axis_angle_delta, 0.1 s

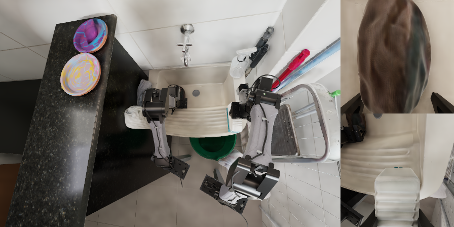R 359 -42 112, -6 30 -95, 40 -87 -30, 38. L 351 311 -170, 27 13 -95, 39 -92 -1, 91. Camera 151 -10 876, 10 31 -95, 45 -86 -23

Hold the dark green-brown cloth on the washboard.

right gripper: 0.0
left position: 1.4 0.7 -0.5; rotation: 0.31 -0.89 -0.33 3.4; gripper: 9.2
